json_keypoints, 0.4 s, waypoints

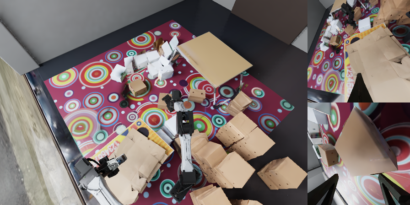R 482 -531 94, 60 -10 -80, -80 5 -60, 91. L 347 37 369, 13 -75 -65, -91 17 -37, 0. Camera 85 36 1260, 35 -37 -86, -72 -69 0
{"right": {"points": [410.5, -519.0, 190.1, 526.3, -533.3, 127.9, 437.7, -528.2, 61.0]}, "left": {"points": [332.3, 126.9, 446.7, 338.3, 38.5, 365.1, 356.5, 35.1, 372.6]}}

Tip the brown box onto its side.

{"right": {"points": [413.8, -519.5, 162.2, 529.8, -530.9, 100.1, 442.3, -527.2, 33.5]}, "left": {"points": [332.3, 126.9, 446.5, 338.1, 38.4, 365.1, 356.3, 35.0, 372.5]}}
